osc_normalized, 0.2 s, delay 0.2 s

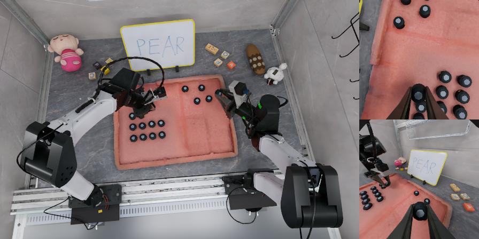R 329 -201 158, 72 67 -19, 68 -73 -1, 28. L 335 66 65, 12 -45 -89, -98 -21 -2, 28. Camera 26 -27 827, 30 -2 -95, -8 -100 0

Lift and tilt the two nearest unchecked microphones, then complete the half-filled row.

[-0.001, 0.000, -0.002, 0.000, 0.000, 0.000, 0.63, -0.001, -0.003, -0.009, -0.003, -0.004, 0.002, 0.64]
